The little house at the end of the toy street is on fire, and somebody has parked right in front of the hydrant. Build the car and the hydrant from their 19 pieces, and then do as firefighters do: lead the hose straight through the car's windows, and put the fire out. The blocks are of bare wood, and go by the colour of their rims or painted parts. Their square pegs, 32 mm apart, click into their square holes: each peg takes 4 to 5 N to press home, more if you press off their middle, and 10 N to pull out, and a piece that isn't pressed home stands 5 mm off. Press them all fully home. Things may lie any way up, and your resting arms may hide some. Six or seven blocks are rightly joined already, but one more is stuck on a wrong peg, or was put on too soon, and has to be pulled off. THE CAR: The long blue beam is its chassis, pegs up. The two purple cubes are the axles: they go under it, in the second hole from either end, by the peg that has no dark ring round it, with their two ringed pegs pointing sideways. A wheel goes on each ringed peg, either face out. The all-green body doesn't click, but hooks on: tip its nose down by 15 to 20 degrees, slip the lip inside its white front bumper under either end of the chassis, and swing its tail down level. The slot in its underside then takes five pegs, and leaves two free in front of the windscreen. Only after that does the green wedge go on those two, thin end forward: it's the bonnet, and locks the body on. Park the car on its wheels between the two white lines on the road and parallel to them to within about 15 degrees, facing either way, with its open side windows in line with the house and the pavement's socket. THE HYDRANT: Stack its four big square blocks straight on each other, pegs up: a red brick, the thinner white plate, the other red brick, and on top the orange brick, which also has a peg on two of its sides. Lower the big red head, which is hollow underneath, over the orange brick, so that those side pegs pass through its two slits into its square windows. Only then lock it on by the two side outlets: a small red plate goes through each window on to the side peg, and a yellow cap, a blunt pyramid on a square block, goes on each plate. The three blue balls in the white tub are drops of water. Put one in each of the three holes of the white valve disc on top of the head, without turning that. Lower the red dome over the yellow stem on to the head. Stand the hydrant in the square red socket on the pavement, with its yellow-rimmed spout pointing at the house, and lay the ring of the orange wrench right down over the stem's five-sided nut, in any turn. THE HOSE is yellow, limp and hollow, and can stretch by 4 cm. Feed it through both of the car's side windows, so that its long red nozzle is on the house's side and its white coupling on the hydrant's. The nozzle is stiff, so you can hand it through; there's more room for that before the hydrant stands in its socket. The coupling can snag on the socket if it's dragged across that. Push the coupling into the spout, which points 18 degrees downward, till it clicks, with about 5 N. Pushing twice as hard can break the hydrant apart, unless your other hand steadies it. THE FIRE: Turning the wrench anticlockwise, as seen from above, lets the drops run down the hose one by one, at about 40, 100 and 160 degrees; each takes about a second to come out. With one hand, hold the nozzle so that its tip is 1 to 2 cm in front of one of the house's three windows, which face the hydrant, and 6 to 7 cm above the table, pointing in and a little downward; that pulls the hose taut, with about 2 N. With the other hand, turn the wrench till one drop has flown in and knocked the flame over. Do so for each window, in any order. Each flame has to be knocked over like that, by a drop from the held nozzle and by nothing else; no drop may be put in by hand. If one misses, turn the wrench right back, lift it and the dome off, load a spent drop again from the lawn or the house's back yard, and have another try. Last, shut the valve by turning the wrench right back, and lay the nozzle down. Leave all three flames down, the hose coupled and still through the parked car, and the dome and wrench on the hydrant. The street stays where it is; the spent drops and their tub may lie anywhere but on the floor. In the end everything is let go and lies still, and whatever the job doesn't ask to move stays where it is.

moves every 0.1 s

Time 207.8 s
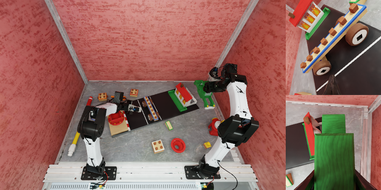C551 R610662397494584553599500511056 L496705385584549524487561422000

R468485502511499501490 L506497493516506506500
R462487497510499501490 L508499490518507507500
R469484500510499501490 L506497492514506505500
R468481501511499501490 L506497493515506505500
